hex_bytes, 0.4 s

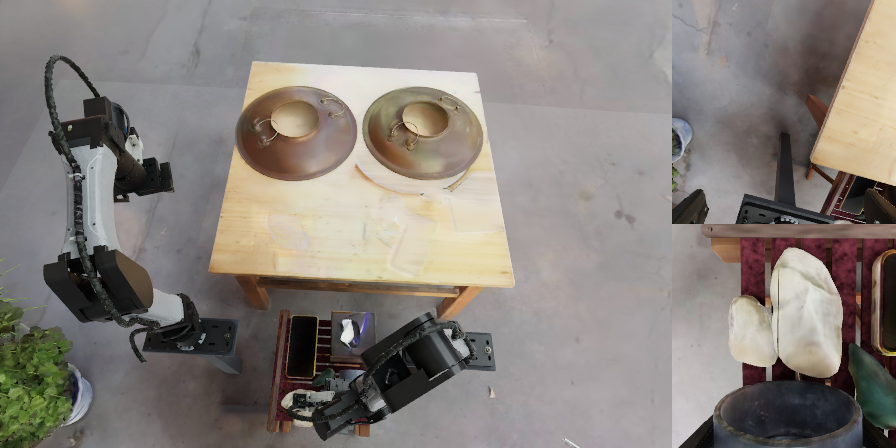R -14 1068 65, -40 91 2, 5 0 100, 75. L -398 732 463, -5 98 19, 97 0 26, 92. Camera 1437, 1 88 47, 100 -1 0

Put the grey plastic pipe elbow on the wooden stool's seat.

7F37FF80380080080068C800800800800800800014
